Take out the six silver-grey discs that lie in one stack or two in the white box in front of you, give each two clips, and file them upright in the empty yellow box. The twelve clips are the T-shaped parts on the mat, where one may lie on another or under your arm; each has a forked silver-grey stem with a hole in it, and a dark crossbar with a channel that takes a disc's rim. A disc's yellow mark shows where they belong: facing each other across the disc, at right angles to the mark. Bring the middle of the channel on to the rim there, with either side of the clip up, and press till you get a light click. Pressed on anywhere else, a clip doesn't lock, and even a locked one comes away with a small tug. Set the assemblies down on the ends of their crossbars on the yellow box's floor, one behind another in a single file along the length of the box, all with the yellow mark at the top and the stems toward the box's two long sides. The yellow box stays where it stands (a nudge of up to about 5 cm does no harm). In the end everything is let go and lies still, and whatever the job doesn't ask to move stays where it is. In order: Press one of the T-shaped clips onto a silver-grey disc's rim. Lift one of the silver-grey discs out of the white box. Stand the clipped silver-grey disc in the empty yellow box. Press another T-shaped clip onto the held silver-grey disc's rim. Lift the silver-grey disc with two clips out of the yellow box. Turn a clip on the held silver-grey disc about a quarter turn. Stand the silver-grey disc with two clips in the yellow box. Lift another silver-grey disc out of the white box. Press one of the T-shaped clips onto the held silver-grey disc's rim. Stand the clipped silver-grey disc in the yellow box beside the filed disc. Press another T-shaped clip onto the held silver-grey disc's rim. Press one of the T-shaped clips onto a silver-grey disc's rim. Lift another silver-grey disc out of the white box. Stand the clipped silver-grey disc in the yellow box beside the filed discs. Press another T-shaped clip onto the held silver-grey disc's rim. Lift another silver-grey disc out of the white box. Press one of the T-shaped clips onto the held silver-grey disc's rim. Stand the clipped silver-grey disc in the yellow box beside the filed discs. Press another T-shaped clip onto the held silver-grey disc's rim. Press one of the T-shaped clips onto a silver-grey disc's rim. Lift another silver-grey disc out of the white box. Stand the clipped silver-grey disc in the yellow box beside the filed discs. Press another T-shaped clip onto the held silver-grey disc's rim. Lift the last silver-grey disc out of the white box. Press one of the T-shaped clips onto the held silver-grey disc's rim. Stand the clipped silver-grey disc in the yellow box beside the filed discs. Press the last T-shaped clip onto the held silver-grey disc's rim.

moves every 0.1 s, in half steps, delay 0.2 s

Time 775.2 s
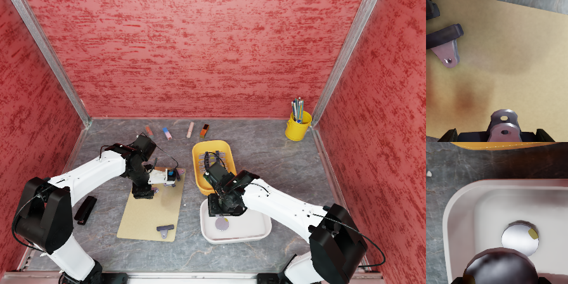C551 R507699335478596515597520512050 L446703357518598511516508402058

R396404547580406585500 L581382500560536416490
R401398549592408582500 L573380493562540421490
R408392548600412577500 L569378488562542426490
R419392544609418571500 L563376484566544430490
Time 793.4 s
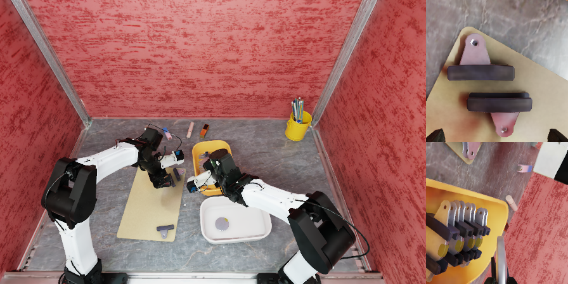C551 R498689375462555575460418540007 L455714376530594515546499411078

L511538500
L508532494
L507530491
L504528489
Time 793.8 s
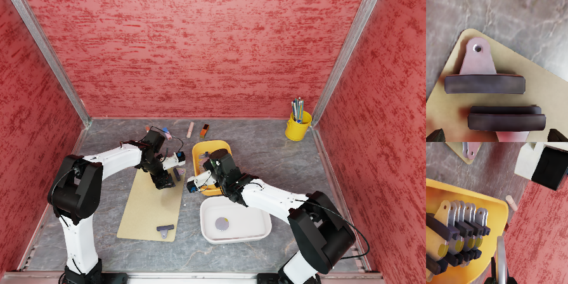C551 R498689375462555575460418540007 L456718378530594515546500411078

L505528487494502501500
L505528487494502501500
L503524486494502501500
L502516490
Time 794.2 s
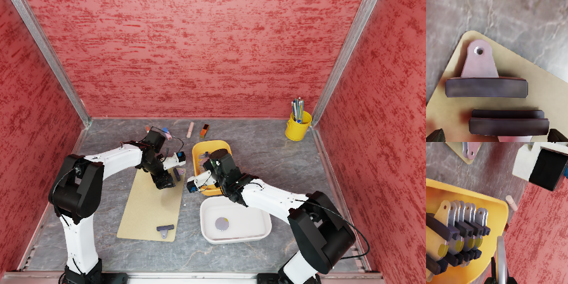C551 R498689375462555575460418540007 L456719379530594515546500411078

L503504497
hold
hold
hold
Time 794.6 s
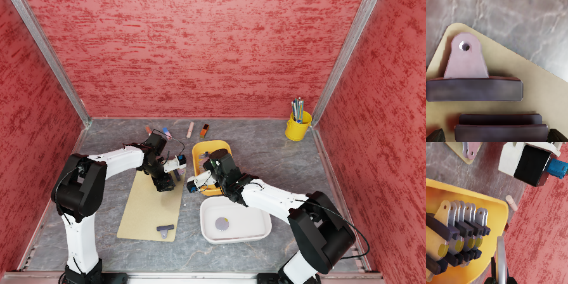C551 R498689375462555575460418540007 L456722377530595513545498411078

hold
L502498499500500500460
L502498499500500500460
L502500499500500500460
L499500498500500500460
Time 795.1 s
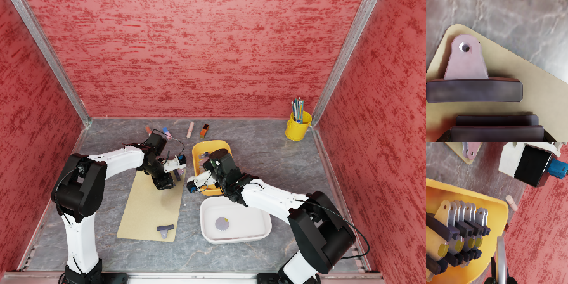C551 R498689375462555575460418540007 L456722377530594513545498411059

L499500498500500500460
L497500499500500500460
hold
hold
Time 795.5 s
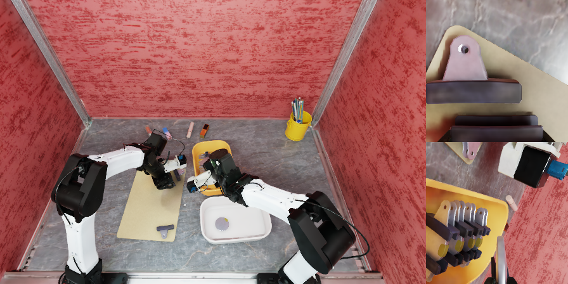C551 R498689375462555575460418540007 L457722377530594513545498411058

R486502487500496500494 L501474502501498497490
R471502473499490498494 L504450505503498497490
R447502453499482498494 L504420474491492484490
R429502435498474496494 L506392447480486474490
R419502424498470494494 L508378403462476457490
R423502422498470494494 L506380367447468447490
R429496430498474496494 L510396350432462438490
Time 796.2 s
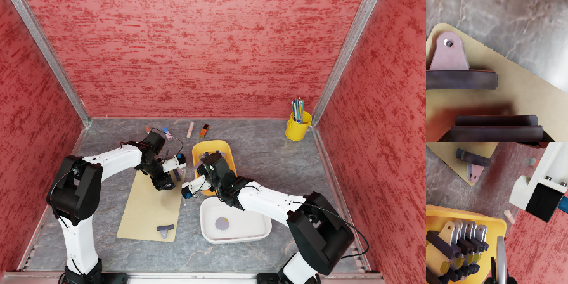C551 R490690369456556571456418537007 L458715372536593508548489413058

R431492436499476498494 L520404350426460434490
R444488455500482500494 L532420397442468446490
R456484469502486499494 L536430443461478460490
R474486485502492499494 L533446486480488474490
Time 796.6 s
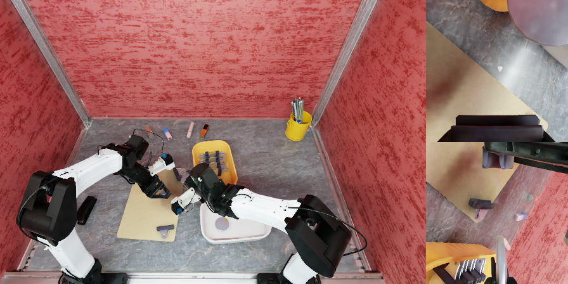C551 R480691358449558563448420532007 L458702351559580491555452432058

R483488492 L527460502491494484490
R487490495 L518468507498496490490
R487490495 L513472510499498494490
R487488495 L509478507
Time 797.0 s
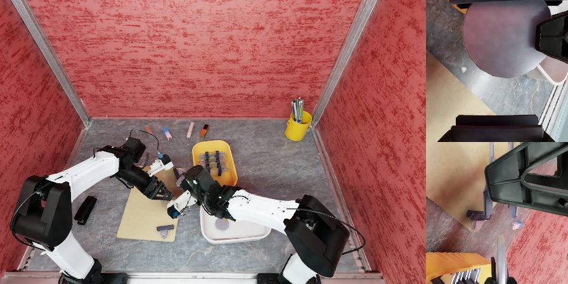C551 R477691356447559561447421530007 L461698347569571487553438443058

R487488495 L509480505
R488488497 L508482503
R492492497 L508484503
R497498499 L506486504
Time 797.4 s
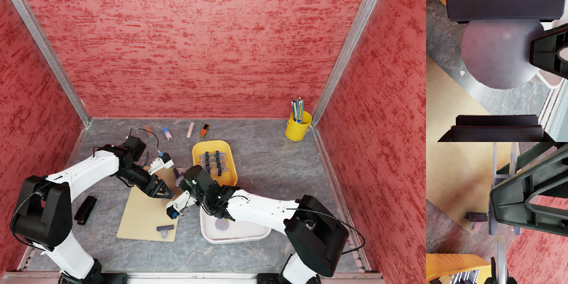C551 R476690355447559561447421529007 L462696348570571487553437444058

L503490501
L500496500
hold
hold
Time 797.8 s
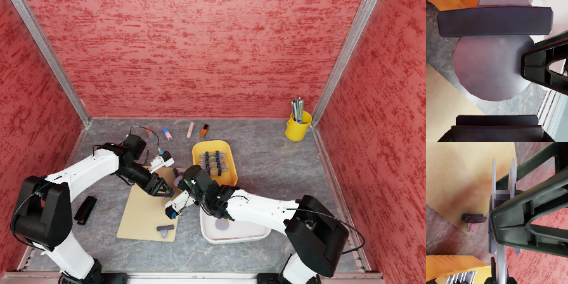C551 R476689355446558561447420529007 L463695348571570487552436443058

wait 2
R496502495498498501494 L500500504
R494502492 L500500504
R491502489 L501500506502498499490
R491500489499498503494 L502502504
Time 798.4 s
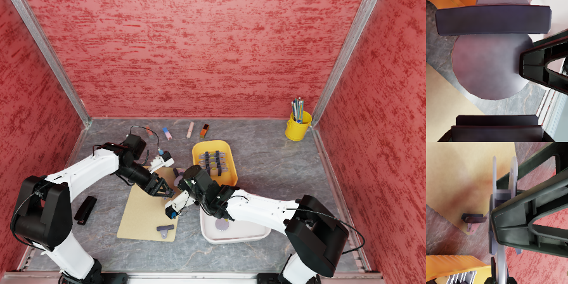C551 R475689355446558561447420529007 L463694348571569487552436444058

R494500492
R497500497
R498500496497500503494 L502502504
R495500493 L502502504
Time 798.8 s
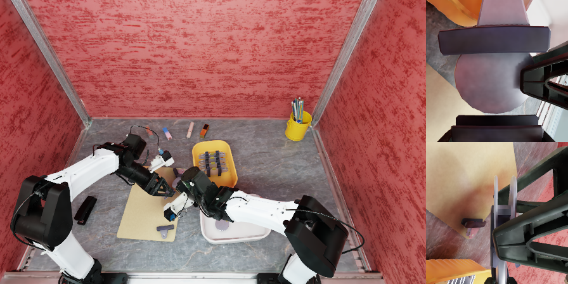C551 R474690354445558560446420528007 L463694348571569487552436443058

R493500490 L503500503
R491502489497498503494 L503500503
R493502488 L505500502500498500490
R492502486 L506500504
R488504481496494502494 L508496508
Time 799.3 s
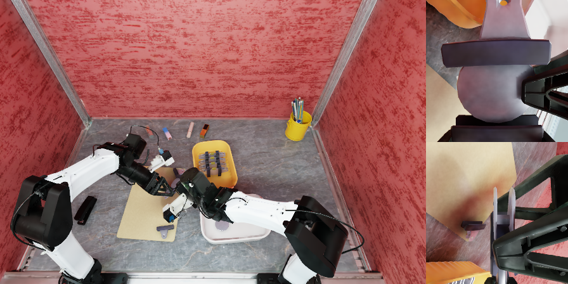C551 R473690353444558559446420527007 L463694349571569488553436444058

R484504478496490502494 L507494512504500498490
R483506475493488503494 L509492516509500496490
R477506471490486507494 L512492519512500493490
R478508470488488507494 L511490519514498492490
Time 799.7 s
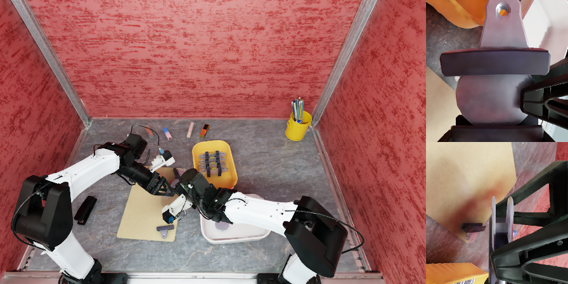C551 R473690352444558559446420527007 L464694349571569487553435445058

R480510467486488508494 L511488519515498489490
R483506475490490507494 L506492515512500493490
R488500481495492504494 L505492511509500496490
R486500482495490504494 L505490511510502498490
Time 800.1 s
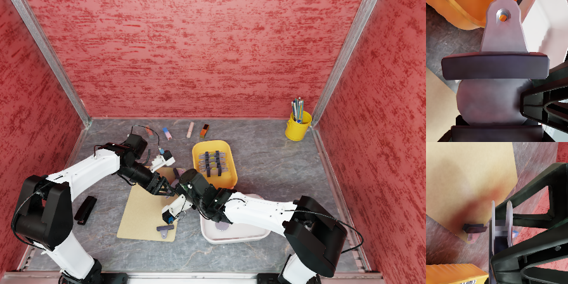C551 R473690351444559559446421528007 L464694349572569488553435446058

R486500482495490504494 L505490511510502498490
R486500482495490504494 L503490512510502498490
R485500480495490504494 L503490512510500498490
R485500480495490504494 L503490512510500498490
R486500482495490504494 L503490512510502498490
R486500482495490504494 L505490511508502499490
R486500482495492504494 L503490512508500499490
R487500484495492504494 L503492512508500499490
R488500483495492504494 L503492512508500499490
R496500495498496501494 L499496503504500498514
R504500505500500500494 L496500495500500500513
R503500503 L496500495500500500511
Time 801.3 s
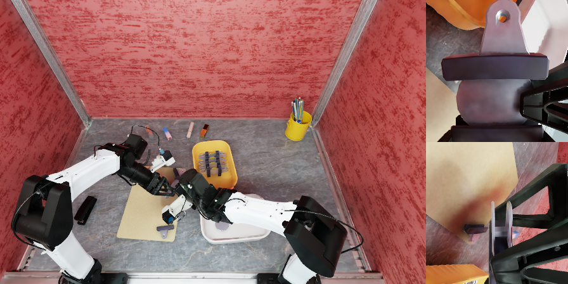C551 R473690351444559558446421528007 L464695349572569488553435446058

R509498511 L496500491
R509498511 L481484497498498501500
R510498513504506498494 L467468505
R510498513504506498494 L450466485486492519500
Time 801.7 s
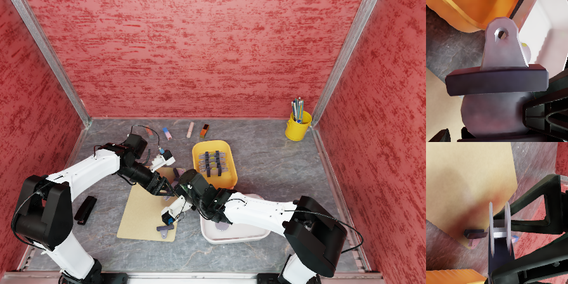C551 R472690350442559556446421528007 L464695350572569489552436443069

R513498516504508498494 L433470461475484537500
R539500531492520491494 L431502425462474560509
R569500549478534483494 L430532393452464577509
R601496568457554477494 L437560394460448589506
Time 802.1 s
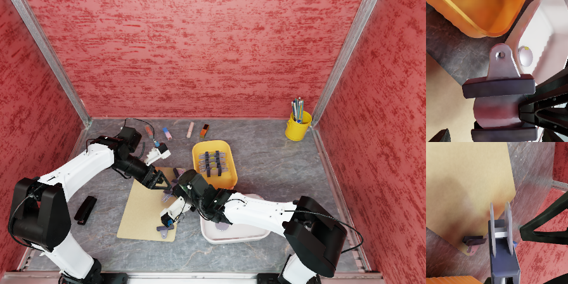C551 R471691348440560553446421528007 L460688352568573493558441444071

R625492583443568474494 L444580400470438598500
R650512566423580463494 L456588417485422591500
R673542537406586453494 L467586438501410584500
R662544544412594457494 L483582435517410565500
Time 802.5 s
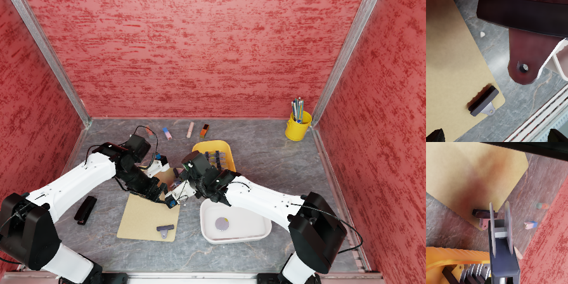C551 R480686358454573551449431552007 L457692340540591496584461462078

R637524555427592466494 L499576442530414550500
R603530536442568472494 L490564456542418536500
R580540524455550476494 L482554462544422527500
R562542502470530480494 L470542470537438519500
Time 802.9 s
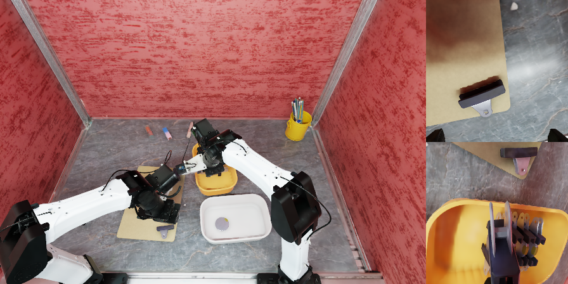C551 R497687372482593532471464588007 L462703327513598511599488488078

R548534495480520483494 L462534477529454516500
R537520491488512488494 L456520495520466515500
R531512496491510489494 L452514505513476516500
R530510498493508490494 L452512505508482518500
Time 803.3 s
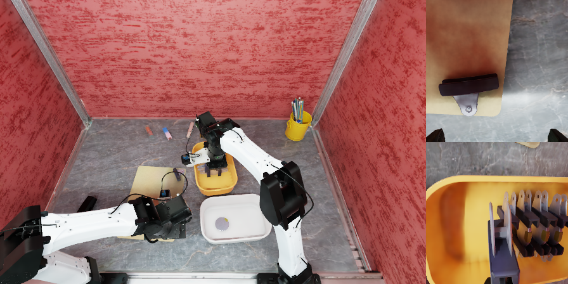C551 R502692375491597522482477596007 L465708320506596528599492508078

R529510496493508490494 L450514500504488520500
R529510496493508490494 L449514498502490521500
R529510496493508490494 L449514498502492521500
R525508498495506489494 L453514496502494519500
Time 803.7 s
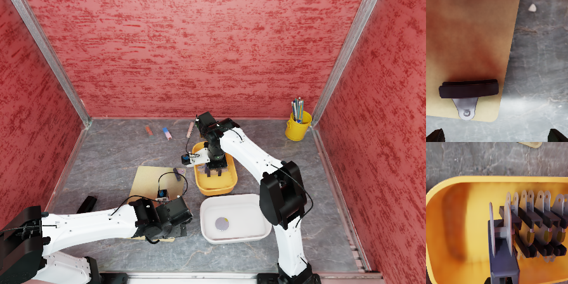C551 R502692374491597521482478596006 L466708321505595531598490514078

R522506501498504490494 L463510494500496515500
R517502504499504494494 L479504496500498511500
R511498504 L490500498
R503498503
